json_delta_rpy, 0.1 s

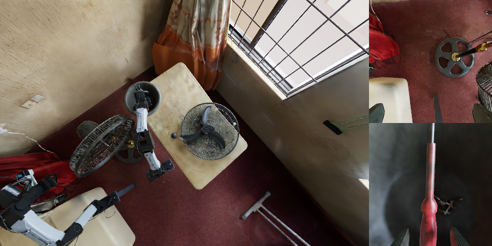R 515 -385 79, 48 -8 -87, -17 -99 -1, 43. L 276 278 318, 47 2 -88, 2 -100 -1, 92. Camera 16 -441 1201, 17 -11 -98, -51 -86 1

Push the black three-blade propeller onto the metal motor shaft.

{"right": {"position": {"x": 0.5, "y": 0.7, "z": 0.8}, "rotation": {"roll": 0.4, "pitch": -0.3, "yaw": 0.1}, "grip": 0.48}}
